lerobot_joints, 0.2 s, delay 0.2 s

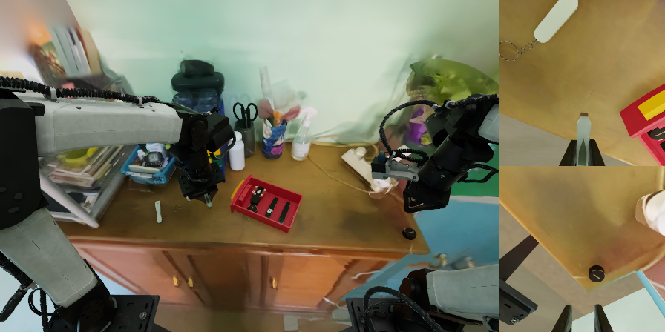R joints -15 78 59 -71 0 -67, 207 -368 123, -1 0 -100, 79 -62 -1, 19. L joints -37 101 72 -60 0 -63, 255 121 82, 1 -1 -100, 45 -89 2, 10. Camera -79 -4 555, 69 2 -72, 1 -100 -1
{"right_j1.pos": -15.4, "right_j2.pos": 78.4, "right_j3.pos": 59.0, "right_j4.pos": -71.3, "right_j5.pos": 0.3, "right_j6.pos": -67.3, "right_grip.pos": 20, "left_j1.pos": -36.7, "left_j2.pos": 100.7, "left_j3.pos": 71.6, "left_j4.pos": -59.8, "left_j5.pos": 0.0, "left_j6.pos": -63.2, "left_grip.pos": 11}

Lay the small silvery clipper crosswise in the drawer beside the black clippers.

{"right_j1.pos": -15.4, "right_j2.pos": 78.4, "right_j3.pos": 59.0, "right_j4.pos": -71.3, "right_j5.pos": 0.3, "right_j6.pos": -67.3, "right_grip.pos": 20, "left_j1.pos": -51.5, "left_j2.pos": 111.9, "left_j3.pos": 92.0, "left_j4.pos": -72.5, "left_j5.pos": 0.1, "left_j6.pos": -42.0, "left_grip.pos": 7}
